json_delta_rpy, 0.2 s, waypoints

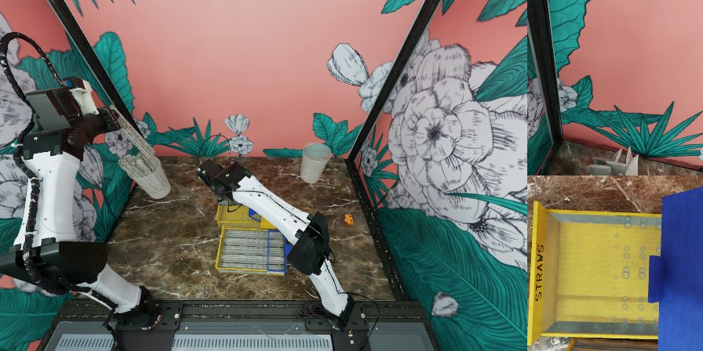R 341 33 196, 45 -1 -89, 1 -100 2, 0. L 490 415 444, 94 12 -32, 17 -98 13, 13. Camera -52 -61 799, 64 -1 -77, 0 -100 1

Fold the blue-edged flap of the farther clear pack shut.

{"right": {"position": {"x": -0.1, "y": -0.3, "z": 3.0}, "rotation": {"roll": 0.4, "pitch": -0.3, "yaw": -0.1}}, "left": {"position": {"x": -1.4, "y": 0.0, "z": 2.3}, "rotation": {"roll": 0.1, "pitch": -0.2, "yaw": 0.0}, "grip": 0.10}}
